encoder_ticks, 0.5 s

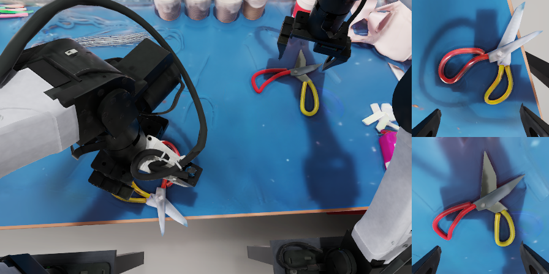R joints 2 125 109 -76 1 23, 418 -248 85, -2 -1 -100, -35 -94 2, 92. L joints -40 88 64 -67 1 77, 197 96 95, 0 0 -100, -90 44 0, 92. Camera 58 0 543, 37 -5 -93, -6 -100 3
2071,3466,3289,1185,2063,2305,92,1596,3044,2772,1289,2054,2922,92

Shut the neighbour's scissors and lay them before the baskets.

2077,3457,3190,1283,2058,2364,92,1594,3060,2690,1385,2048,3209,92
